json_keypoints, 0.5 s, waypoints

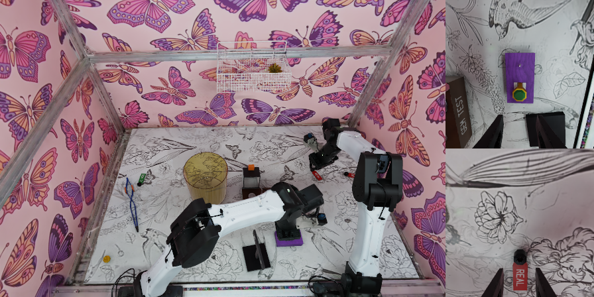R 474 -321 40, 18 9 -98, 42 -91 0, 32. L 176 -133 102, 5 -19 -98, -100 -2 -5, 36. Camera -117 66 887, 64 0 -77, -2 -100 -2
{"right": {"points": [452.2, -331.4, 157.5, 463.0, -297.5, 40.0, 484.7, -344.7, 39.9]}, "left": {"points": [169.7, -109.6, 220.0, 148.1, -133.3, 101.0, 203.9, -132.2, 103.8]}}

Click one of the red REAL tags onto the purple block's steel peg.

{"right": {"points": [454.9, -331.1, 138.6, 465.9, -297.0, 21.2, 487.6, -344.2, 21.0]}, "left": {"points": [169.7, -109.7, 220.0, 147.8, -133.4, 101.0, 204.4, -132.3, 103.9]}}
